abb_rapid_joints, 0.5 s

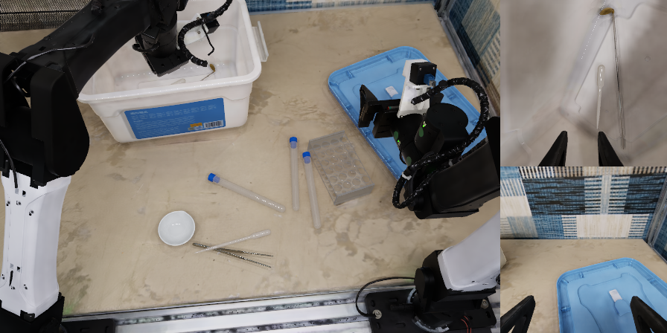R joints -2 88 12 70 -4 2, 368 -305 126, 99 4 -12, 3 -100 -3, 94. L joints -26 131 124 -62 -19 39, 492 118 116, 42 15 -90, -79 -43 -44, 30. Camera -119 -1 714, 51 -5 -86, -9 -100 0
T_ROB_R: MoveAbsJ [-1.9,88.0,11.7,70.5,-4.0,1.5], vmax, fine, tool0;
T_ROB_R: g_MoveTo 94.0;
T_ROB_L: MoveAbsJ [-26.2,131.1,123.8,-62.5,-19.4,39.0], vmax, fine, tool0;
T_ROB_L: g_MoveTo 29.7;

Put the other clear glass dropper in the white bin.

T_ROB_L: MoveAbsJ [-31.1,118.6,125.8,-72.4,-18.6,34.2], vmax, fine, tool0;
T_ROB_L: g_MoveTo 29.8;
